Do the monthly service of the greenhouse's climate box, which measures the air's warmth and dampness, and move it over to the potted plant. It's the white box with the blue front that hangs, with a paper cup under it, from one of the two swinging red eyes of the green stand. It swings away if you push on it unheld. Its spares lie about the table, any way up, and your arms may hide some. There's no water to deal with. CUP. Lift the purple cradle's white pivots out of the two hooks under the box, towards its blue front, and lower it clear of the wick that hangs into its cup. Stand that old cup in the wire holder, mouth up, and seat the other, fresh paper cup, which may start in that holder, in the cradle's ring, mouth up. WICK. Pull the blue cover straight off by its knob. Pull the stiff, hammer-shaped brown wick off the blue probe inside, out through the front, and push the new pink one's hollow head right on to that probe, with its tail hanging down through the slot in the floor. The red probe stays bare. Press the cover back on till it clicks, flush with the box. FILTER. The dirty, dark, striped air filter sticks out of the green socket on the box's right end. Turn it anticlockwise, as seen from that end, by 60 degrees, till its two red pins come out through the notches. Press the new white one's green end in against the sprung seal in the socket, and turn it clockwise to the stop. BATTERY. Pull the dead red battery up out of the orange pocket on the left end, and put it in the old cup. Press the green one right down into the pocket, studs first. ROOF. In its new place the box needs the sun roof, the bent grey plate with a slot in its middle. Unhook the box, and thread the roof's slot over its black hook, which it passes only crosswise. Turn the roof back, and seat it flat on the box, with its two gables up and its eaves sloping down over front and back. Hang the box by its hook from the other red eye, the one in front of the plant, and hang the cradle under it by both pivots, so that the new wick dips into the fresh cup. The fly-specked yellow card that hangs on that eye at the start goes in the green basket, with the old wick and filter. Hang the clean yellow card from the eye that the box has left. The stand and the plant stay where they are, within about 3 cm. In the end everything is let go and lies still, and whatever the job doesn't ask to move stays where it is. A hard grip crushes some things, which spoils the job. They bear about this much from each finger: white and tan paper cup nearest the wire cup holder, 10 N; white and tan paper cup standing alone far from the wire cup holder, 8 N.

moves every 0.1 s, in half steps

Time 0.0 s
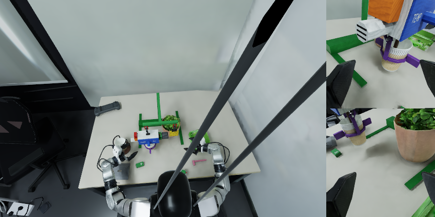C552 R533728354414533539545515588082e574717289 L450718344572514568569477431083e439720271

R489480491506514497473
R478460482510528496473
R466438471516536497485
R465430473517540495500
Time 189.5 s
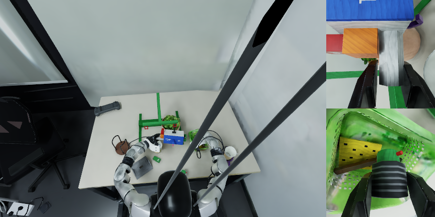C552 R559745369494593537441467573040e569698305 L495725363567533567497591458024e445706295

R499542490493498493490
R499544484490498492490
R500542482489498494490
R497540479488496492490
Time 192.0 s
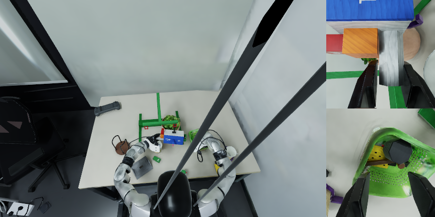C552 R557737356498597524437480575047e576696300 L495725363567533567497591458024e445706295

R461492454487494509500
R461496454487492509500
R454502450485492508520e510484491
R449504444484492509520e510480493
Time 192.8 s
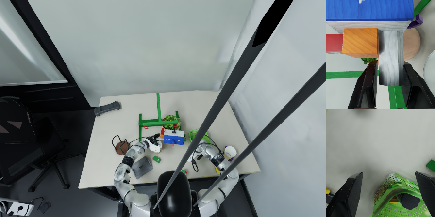C552 R543741337490599503432491572065e578695297 L495725363567533567497591458024e445706295

R448508434484492512500e503488497
R448506431482492510500e503484500
R455508433481494509500
R466506450488496508500
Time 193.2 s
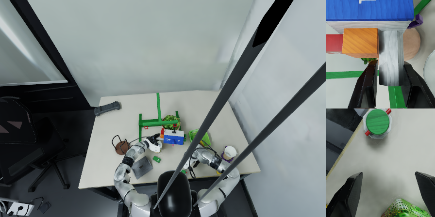C552 R536743325487599491429497570065e578694297 L495725363567533567497591458024e445706295

R469502463491496508500
R472502469493496507500
R473502470491496505500e494488508
R476502473493496504500e494484508
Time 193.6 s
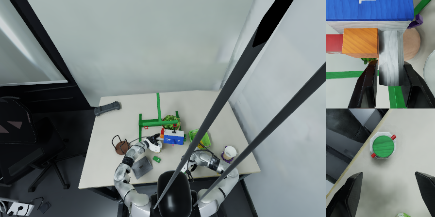C552 R532744320485598485427499568065e577694298 L495725363567533567497591458024e445706295

R481502476493496504500
R485504481493498504500
R484500485497498506500
R484498488497498506500
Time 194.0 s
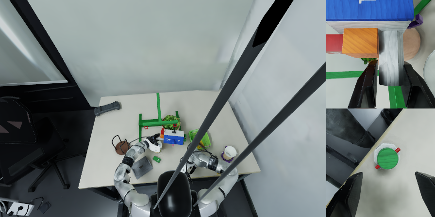C552 R530745316485597481426502567065e577693299 L495725363567533567497591458024e445706295

R484498488497498506500
R485500487497498506500e497488506
R489498491e498488504
R493498495
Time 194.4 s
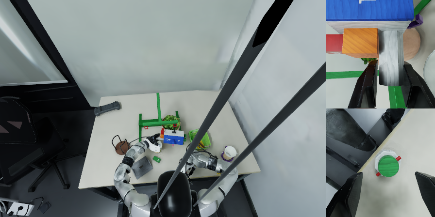C552 R528746314484596479425503566065e576692300 L495725363567533567497591458024e445706295

R494496500
R494496503
R494494503
R494494503
R496494501
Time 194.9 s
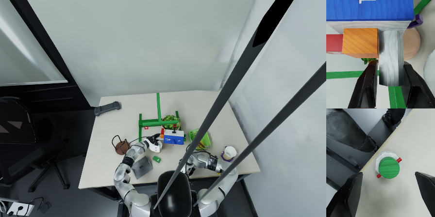C552 R528746314484596478425502566065e576692300 L495725363567533567497591458024e445706295

R497496503
R498498504
R500498503
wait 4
R497516497500504500500
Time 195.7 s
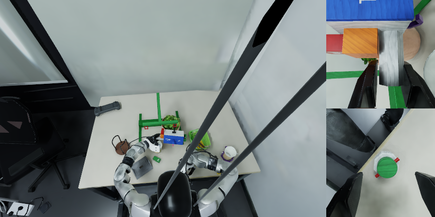C552 R527745314482596479425501566065e576692300 L495725363567533567497591458024e445706295

R496530496501508499500
R496536493500508497500
R497526494
R497522494499502499500
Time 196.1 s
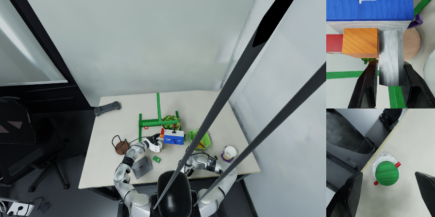C552 R527750313482596480428501570065e576694300 L495725363567533567497591458024e445706295

R497522494499504499500
R497524494
R497522494500504497500
R497522494499504499500
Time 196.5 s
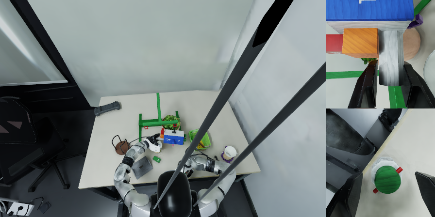C552 R526753313482596480430501572065e575696300 L495725363567533567497591458024e445706295

R499522493
R499518493499502499500
R500512497
R500508497
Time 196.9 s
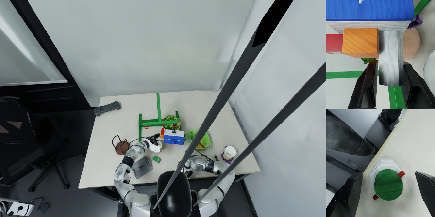C552 R526755313482596481432502573065e575697300 L495725363567533567497591458024e445706295

R502506496500500500460
R502506496500500500460
R500504494500498500460
R499502496499498499462
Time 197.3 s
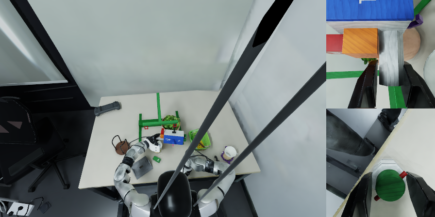C552 R526755313481596481432501573040e575697300 L495725363567533567497591458024e445706295

R500502497499498499461
R500502497499500499461
hold
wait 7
R500472500499500501490 L495492491499504490490
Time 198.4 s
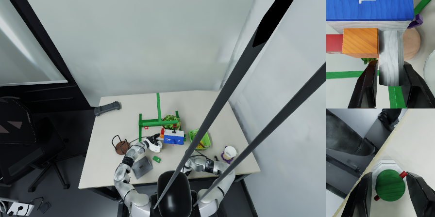C552 R526755313482597481432502573040e575696300 L495725363567533566497591458024e445706295

R500442500 L491486484498510480490
R499438501501500504490 L491484484498510477490
R494436511503504519490 L486488478497510473490
R493436519505508533490 L482494468496512469490
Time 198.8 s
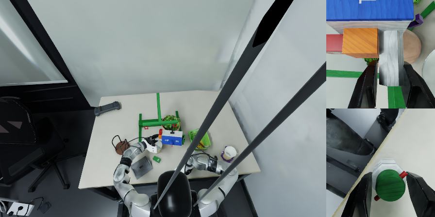C552 R527746314477596482433498574040e577692298 L493723359575525562505590457024e444707294

R493426531509508543490 L477496459496516463490
R488426535509508546490 L474494459498514462490
R491422541512508546490 L477496459501518462490
R494420541510510547490 L478496463503520465490
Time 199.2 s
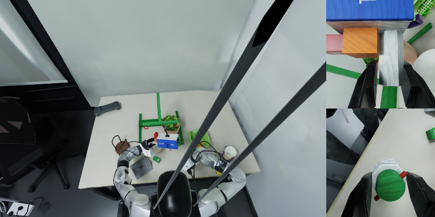C552 R526734319454588488440479577040e582688292 L489722353584508554520587455024e446710294

R499416541512510546490 L483500475503514476490
R501414540510510547490 L481502485502506490490
R502412538512512546490 L483504493
R502410538510512547490 L499504496
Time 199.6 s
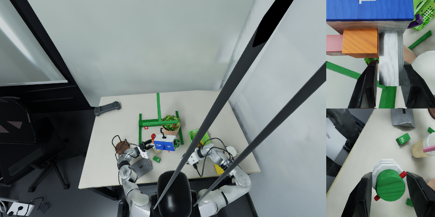C552 R527722325433574495452462579040e585686287 L486721351585502552525586455024e452711298

R500412535510512547490 L501504499
R498416534510512547490 L501504499
R500440524508510533490 L501504499
R499444523508508533490 L501504499
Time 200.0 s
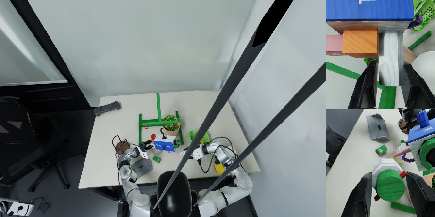C552 R526711329418558501466451580040e586686285 L486721351586502552525586455024e453711298

R499446523508508533490
R499450523507508532490
R496456522507506532490
R495460521507506532490
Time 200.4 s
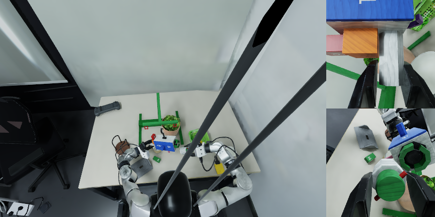C552 R526706332410544505478444580040e586687285 L486722350586502552525586455024e453711298

R495464521507506529490
R498468515506504522490
R498472515506504522490
R498472515507504523490
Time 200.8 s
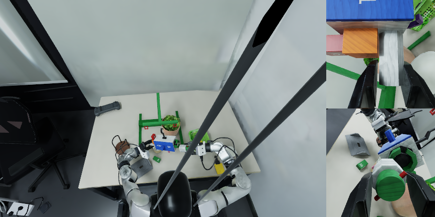C552 R525703334406533508486441580040e586690286 L486722350586502552525586455024e453711298

R496470517507506526490
R496468517507506526490
R499474514506504519490
R501478510505502512490
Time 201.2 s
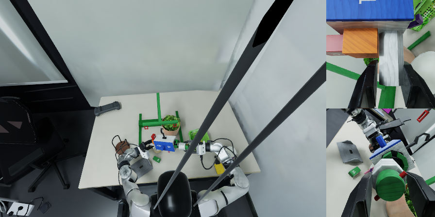C552 R524701336403523510494438579040e585692287 L486722350586502552525586455024e453711298

R504482507504502507490
R504484504504502504490
R503484503
R503486503
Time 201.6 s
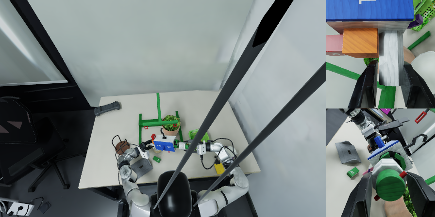C552 R524700336403521510495438578040e585692287 L486722350586502552525586455024e453711298

R503488503
R503492503
R503496503
hold
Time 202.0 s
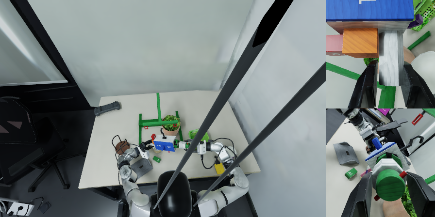C552 R524699337403520511496437578040e585692287 L486722350586502552525586455024e453711298

hold
hold
hold
R494500503497496506490 L500500500500500500490
R488498505494492511490
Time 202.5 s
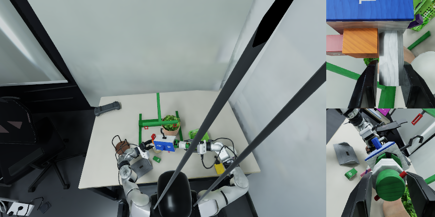C552 R524699337402519510496438578040e585693287 L486722350586502552525586455024e453711298

R491498505492494510490
R496500501496496504490
hold
hold
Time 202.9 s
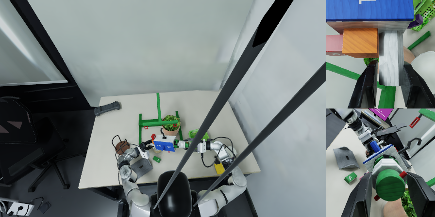C552 R523698337402516508497439579040e584694289 L486722350586502552525586455024e453711298

R497502500
R497502500
hold
hold
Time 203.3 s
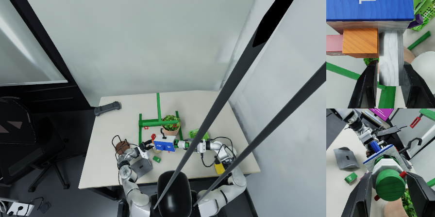C552 R523699337402516508496439579040e584695289 L486722350586502552525586455024e453711298

hold
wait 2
R500500500500494508490
R501500499499488514490
R501498499501492513490
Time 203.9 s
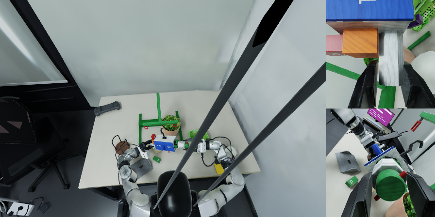C552 R523699337401511503496440580040e583696290 L486722350586502552525586455024e453711298

R504498502503498506490
hold
hold
hold
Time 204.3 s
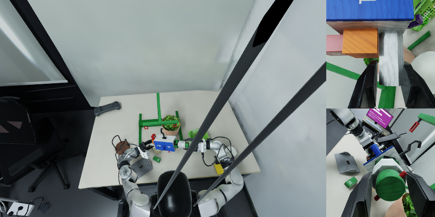C552 R523699337400510503497439579040e582697291 L486722350586502552525586455024e453711298

hold
hold
hold
hold
R500498497500496503490
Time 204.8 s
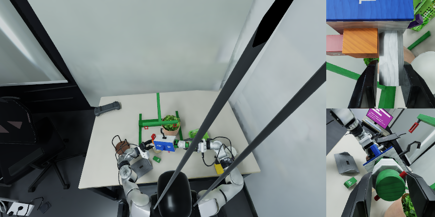C552 R523699337400509503496439579040e582697291 L486722350586502552525586455024e453711298

R499498496500494506490
R500498500500496506490
hold
R494500503
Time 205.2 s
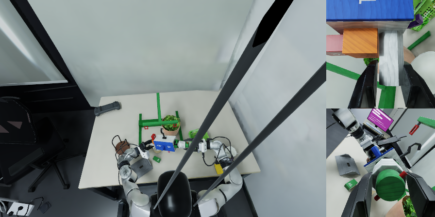C552 R523699337400507501496439579040e582698291 L486722350586502552525586455024e453711298

R489502502
R489502502
R486506502
R484508503
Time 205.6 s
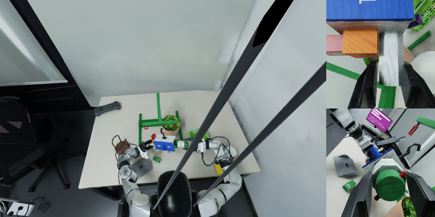C552 R522698338400506501497439579040e581699292 L486722351585503552525586455024e453711298

R486508502
R483510502
R480512502 L503498497
R482512500 L506496497
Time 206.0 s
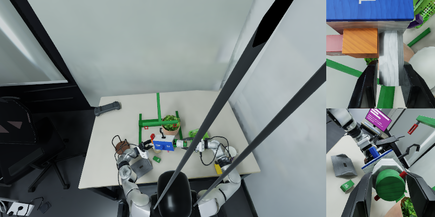C552 R521699339400506502498438578040e580699293 L485722351584504554525585454024e452711298

R480512499 L510496496
R477512499 L513494496503506497490
R500500500500500500490 L513494494503506497490
R500500500 L516492494503508497490
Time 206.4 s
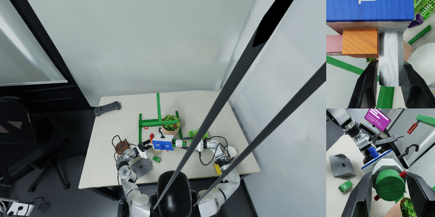C552 R520699339400506503499438578040e580700293 L484723352584504555525585454024e452711298

L517492492503508497490
R496500501 L513490494504506499490
R496502501 L513492494504506499490
R494502500 L512492495504506499490
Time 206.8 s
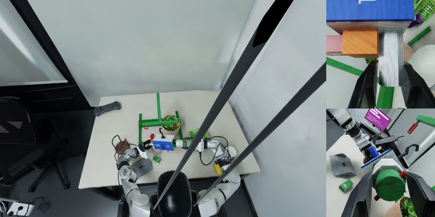C552 R520699339400506503498437578040e580700293 L485723352584504554526585454024e452711298

R494502500 L512492495504506499490
R494502500 L512494495503506500490
R517494492 L510494493503506500490
R539484486 L510494493503506500490
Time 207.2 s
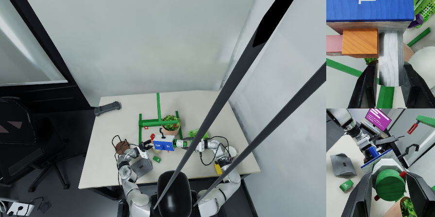C552 R522699339400506503498438578040e581699292 L486722351585503552525586455024e452711298

R540504485495502483490 L509494495
R529528484493502468490 L496502504
R513552485489500458490 L488508508496494501490
R506568486485498454490 L490508507496494501490
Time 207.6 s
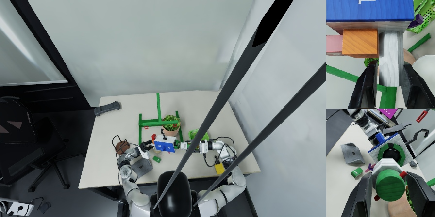C552 R527703337403523503489442581040e584695289 L487721350586502550524586455024e453711298

R505570488487500453490 L493504504
R508570488488500451490 L494500503
R509570489488502451490 L496500501
R508570490485502451490
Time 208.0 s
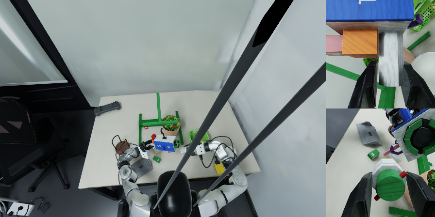C552 R528715335413549501474453584040e584692289 L487722351586503551525586455024e453711298

R510572491485502451490
R510572491487502450490
R512572489487502450490
R511570488488502451490
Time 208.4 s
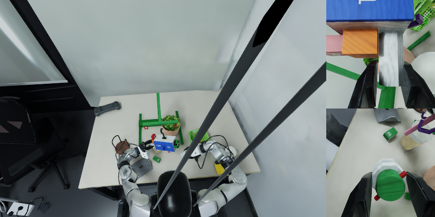C552 R529726333429571497464468588040e583690291 L487722351586503551525586455024e452711298

R511570488487502453490
R512570489488502451490
R512570489487502450490
R515570489487502450490
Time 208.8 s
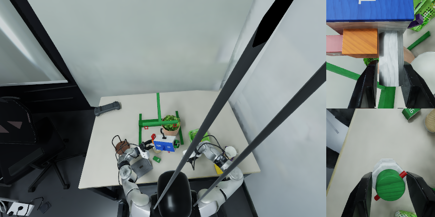C552 R530736331448585492458483589040e580691295 L487722351586503551525586455024e452711298

R516568491488502454490
R516562494492502461490
R514552495496502469490
R511536498498502477490
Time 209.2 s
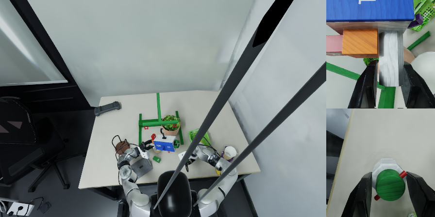C552 R531748329468594486457499590040e576693300 L487722351586503551525586455024e452711298

R508528500501500486490
R506524503500500492490
R503522503
R504522502
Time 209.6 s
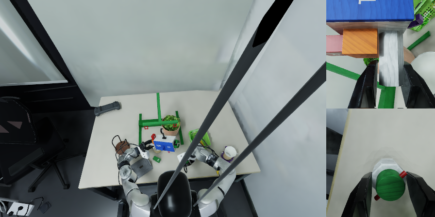C552 R532751329472595485457501590040e575695301 L487722351586503551525586455024e452711298

R504522502
R504522502
R504522502
R506514503
